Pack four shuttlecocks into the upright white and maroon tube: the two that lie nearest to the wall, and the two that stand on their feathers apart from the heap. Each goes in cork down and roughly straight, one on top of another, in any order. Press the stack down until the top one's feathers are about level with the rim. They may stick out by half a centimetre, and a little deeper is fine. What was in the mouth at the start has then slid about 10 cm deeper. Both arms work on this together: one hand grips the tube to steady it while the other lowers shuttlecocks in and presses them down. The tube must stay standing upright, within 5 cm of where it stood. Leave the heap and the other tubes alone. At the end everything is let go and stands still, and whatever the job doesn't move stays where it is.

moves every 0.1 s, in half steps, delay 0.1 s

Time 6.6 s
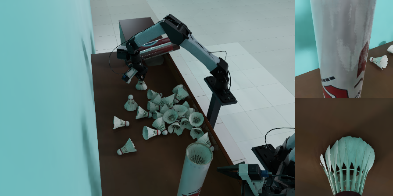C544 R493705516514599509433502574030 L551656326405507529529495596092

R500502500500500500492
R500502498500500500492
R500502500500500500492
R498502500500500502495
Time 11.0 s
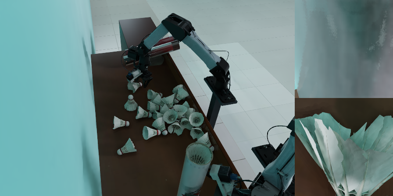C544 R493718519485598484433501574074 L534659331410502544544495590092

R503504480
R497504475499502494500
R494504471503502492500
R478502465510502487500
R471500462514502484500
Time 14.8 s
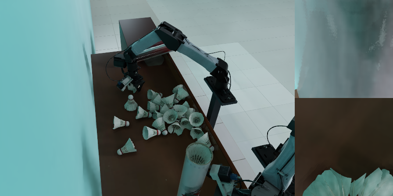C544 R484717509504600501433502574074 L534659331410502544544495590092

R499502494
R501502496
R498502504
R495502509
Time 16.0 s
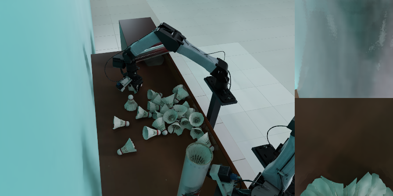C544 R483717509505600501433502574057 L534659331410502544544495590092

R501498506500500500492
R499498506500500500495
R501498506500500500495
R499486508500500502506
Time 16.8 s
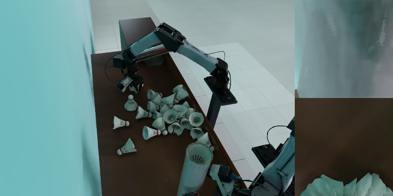C544 R486717508509600500433506574056 L534659331410502544544495590092

R480398495500500516500
R484388480498498518500
R491398475496498516500
R498406455492498515500
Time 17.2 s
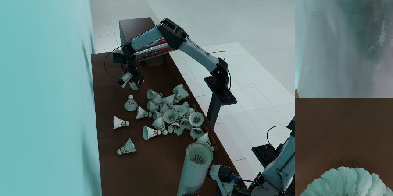C544 R485705506506600500433504574056 L534659331410502544544495590092

R510418439486498514500
R511434443486498512500
R508430439486498516500
R508426435486498518500
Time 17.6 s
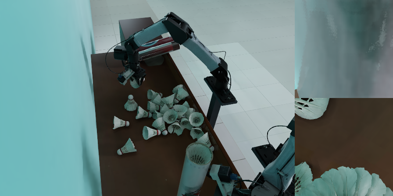C544 R488698498504600495431506572056 L534659331410502544544495590092

R507430444486498516500
R504426440486498518500
R508426435484498518500
R512434441486498516500
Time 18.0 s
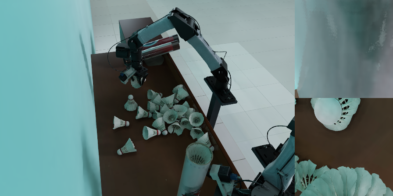C544 R491691489500599489430508571056 L534659331410502544544495590092

R508430437484498518500
R511428433484498518500
R512436441484498514500
R510432437484498516500
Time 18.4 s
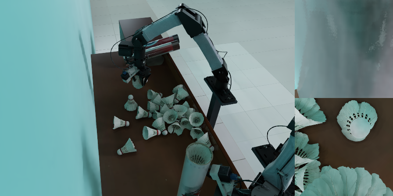C544 R493684480495599484428508569056 L534659331410502544544495590092

R515432433482498516500
R516438442484498514500
R514432435484498516500
R517432432482498516500
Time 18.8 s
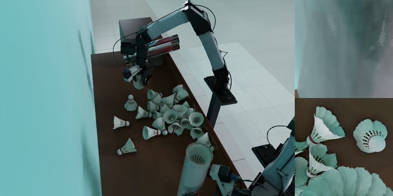C544 R495678471492597478427509567056 L534659331410502544544495590092

R516438440484498516500
R516436438482498516500
R519434432482500516500
R518440440482500514500
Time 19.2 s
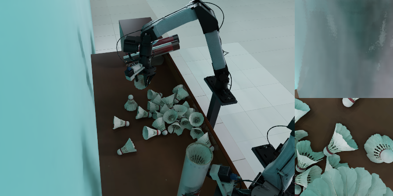C544 R498672462487595472425509566056 L534659331410502544544495590092

R518436436482498514500
R521436434480498514500
R520444440482498512500
R522438436482498514500
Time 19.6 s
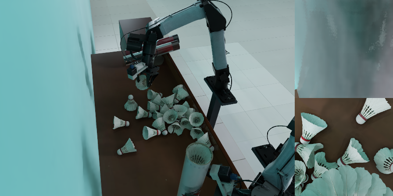C544 R500665452484593466423510563056 L534659331410502544544495590092

R523436434480498514500
R524442443482498512500
R522438438480498514500
R527438435480498514500
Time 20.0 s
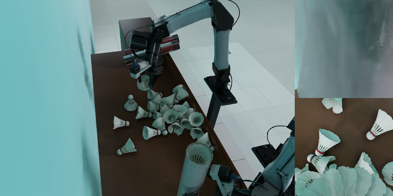C544 R502659443480590461422510562056 L534659331410502544544495590092

R525444443483498510500
R526440439481498510500
R526438437480500512500
R523442445482498512500
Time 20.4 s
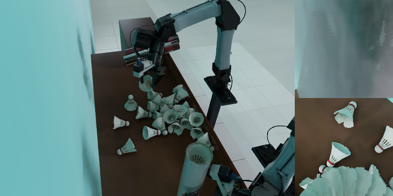C544 R504653433477586455420510560056 L534659331410502544544495590092

R528438441480498512500 L500500500500502500495
R528438439480498512500 L500500500500502500495
R527444445483498510500 L500500500500502500492
R529440445481498510500 L502502500500502500492
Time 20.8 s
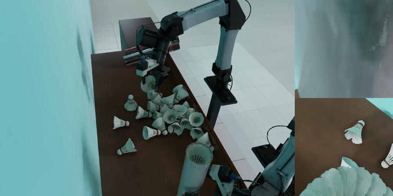C544 R507646423474582449419510557056 L534659331410502544544495590085

R528436441481498510500 L502502500500502500492
R525442447483498510500 L502502500500502500492
R525434445480498512500 L502502500500502500492
R522426440480498514500 L502502500500502500492
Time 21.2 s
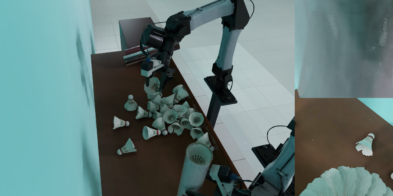C544 R510642415473578444418511556056 L534659331410502545544495589073

R521428448482498514500 L500502500500502500492
R519422446480500516500 L500502498500500500492
R517414444480500518500 L500504498500500500492
R516418452482500516500 L502504500500500500495
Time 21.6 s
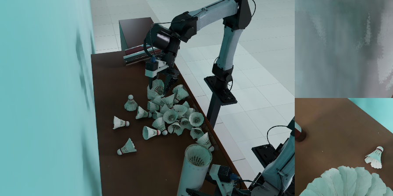C544 R514637404472574439416512553056 L534659331411502545545495589066

R517414450482500516500 L500504500500500500495
R517412448480502518500 L500504500500500500506
R514418453482500518500 L500504498
R516418454482500516500 L502504498
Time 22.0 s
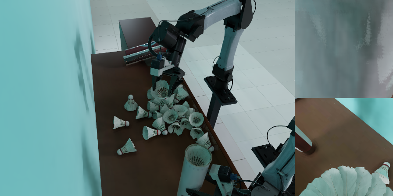C544 R517630394470569434414511550056 L534659331411502545545495589066

R517412450480502518500 L502504500
R514418455482502516500 L500504500
R516422454482502514500 L500506500
R515422449482502514500 L502506500
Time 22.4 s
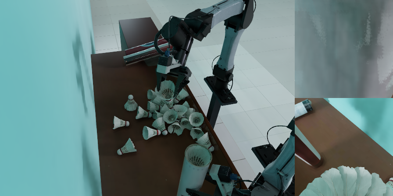C544 R519622386468563429413510548056 L534659331411502545545495589066

R512430455482500514500 L502506498
R512436451484500512500 L502506498
R511440447485500510500 L500506500
R508444453487500510500 L500506500
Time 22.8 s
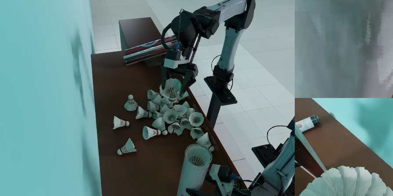C544 R522615377466556424412509546056 L534659331411502545545495589066

R510440451485500510500 L500506500
R511434447482502512500 L500506500
R510440453484502512500 L502506500
R513446449485502510500 L502506498
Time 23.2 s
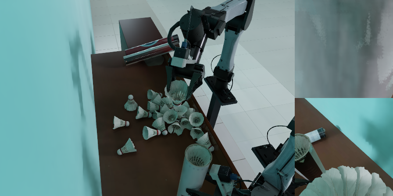C544 R525608366466549420410508543056 L534659331411502545545495589066

R511446443484502512500 L502506498
R508454457487502508500 L500506500
R510464453487502508500 L500506500
R511466445487502510500 L500506500
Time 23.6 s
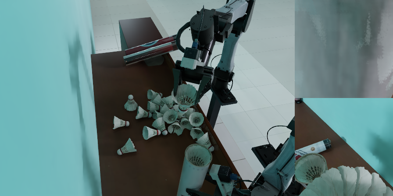C544 R528604357465544417409507541056 L534659331411502545545495589066

R519474430485500510500 L502506500
R521482428487500510500 L500506498
R508484457491504507500 L500506498
R505482462491504507500 L500506500
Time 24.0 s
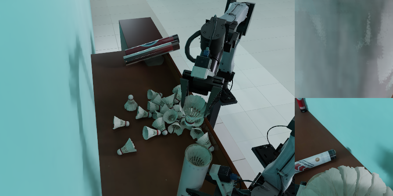C544 R532605344466539414408505539056 L534659331411502545545495589066

R503474462487504508500 L500506500
R507472459487502508500 L502506498
R506480472491502505500 L502506498
R503480478491504505500 L500506500
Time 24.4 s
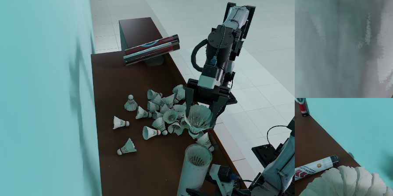C544 R534606338466536413408504538056 L534659331411502545545495589066

R500474482489504505500 L500506500
R503472480489502505500 L500506500
R502474482491502505500 L502506498
R500474484491502505500 L502506498
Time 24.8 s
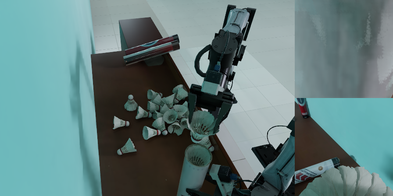C544 R535606334465534413408504539056 L534659331411502545545495589066

R500474488491502505500 L500506498
R499472490491502505500 L500506500
R500474488491502505500 L500506500
R500474488491502505500 L500506500
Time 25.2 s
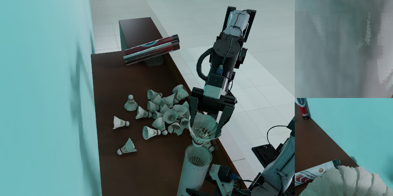C544 R535606332465533412408504538056 L534659331411502545545495589066

R499474492493502505500 L500506500
R498474498494502503500 L502506498
R496472501494502503500 L502506498
R498472502494502503500 L500506498
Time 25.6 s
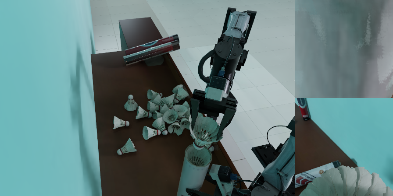C544 R535607331465532412408504538056 L534659331411502545545495589066

R498474502494502503500 L500506500
R498476502494502503500 L500506500
R498476502494502503500 L500506500
R498476502494502503500 L500506498
R498476502494502503500 L502506498
R498476502494502503500 L500506498
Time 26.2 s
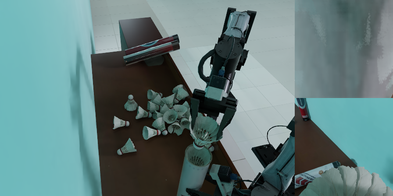C544 R535606331464532412408504539056 L534659331411501546545495589066

R498478502 L500506500
R500482502 L500506500
R500484502 L500506498
R502486502 L500506498
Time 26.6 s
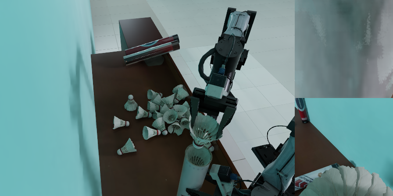C544 R535605331463530412408503539056 L534659331411501546545496589066

R502486502 L500506498
R502486502 L500506498
R500486502 L500506498
R499486504 L500506498
R499488504 L500506498
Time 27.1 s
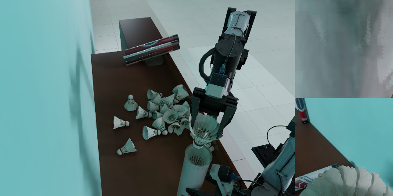C544 R535605331463530412408503539056 L534659331411501546546496589066

R500490502 L500504500
R500490502 L500504500
R500490502 L500504498
R499492504 L500504498
R499492504 L500504500
R499492504 L500504500
R502504500 L500504498
R502516498 L500504498
R504546497 L500504498
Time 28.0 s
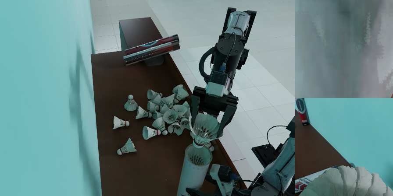C544 R535602330463526411408503539056 L534659331411501546546496589066

R508584499506500497500 L500504500
R508600503508500497500 L500504500
R507596507506500497500 L500504500
R505590511 L500504500
